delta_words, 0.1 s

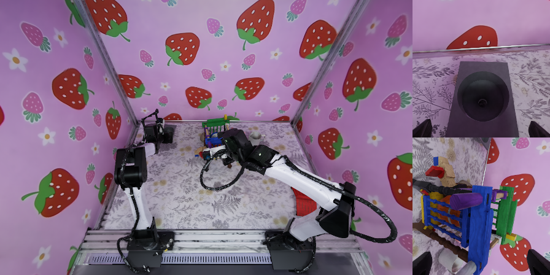R 66 589 454, -33 57 76, -18 -82 54, 93. L -266 787 691, 10 52 85, 99 1 -13, 94. Camera 882, -1 77 64, 100 1 0

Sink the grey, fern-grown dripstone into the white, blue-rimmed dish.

R right 0 tipaway 0 open 1 L right 1 down 3 near 2 tipnear 1 open 1
